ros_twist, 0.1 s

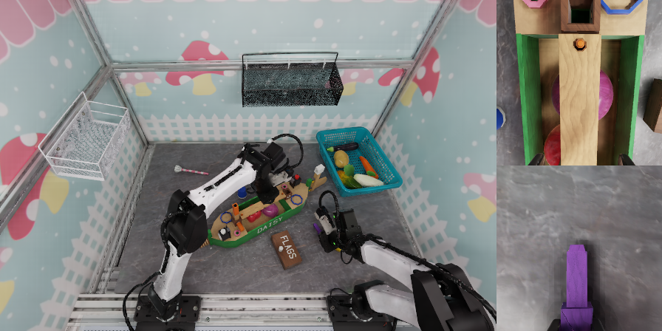R 241 -235 16, 48 19 -86, 43 -90 4, 16. L 332 -19 150, 12 -21 -97, -87 -49 0, 44. Camera -118 47 886, 63 0 -78, 0 -100 0

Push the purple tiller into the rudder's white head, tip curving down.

right_twist: {linear: {x: -0.008, y: 0.000, z: 0.079}, angular: {x: 0.03, y: 0.01, z: -0.04}}
right_gripper: {position: 0.000}
left_twist: {linear: {x: 0.073, y: 0.097, z: 0.021}, angular: {x: -0.01, y: 0.00, z: -0.12}}
left_gripper: {position: 0.065}
